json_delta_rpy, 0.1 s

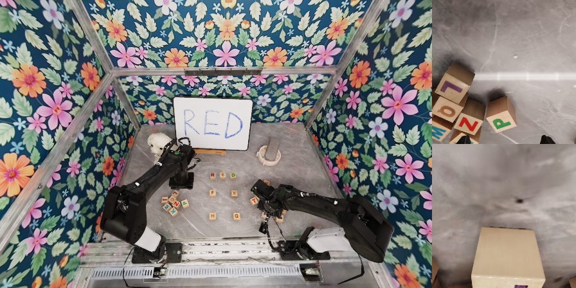R 172 -186 26, 18 -10 -98, 44 90 -1, 29. L 249 206 104, -2 1 -100, -1 -100 -1, 49. Camera -100 61 875, 62 -1 -79, -2 -100 0

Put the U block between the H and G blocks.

{"right": {"position": {"x": 0.2, "y": 0.1, "z": 9.6}, "rotation": {"roll": 0.0, "pitch": -0.2, "yaw": 0.1}, "grip": 0.00}, "left": {"grip": 0.54}}
